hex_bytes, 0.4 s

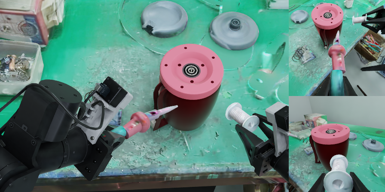R 201 684 368, -53 17 83, 84 1 54, 41. L -59 588 295, 54 68 49, 69 -3 -72, 21. Camera 855, -1 84 54, 100 1 0

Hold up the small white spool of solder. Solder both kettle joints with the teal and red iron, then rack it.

804801800800800800FFF7325907D57AC820827FFF
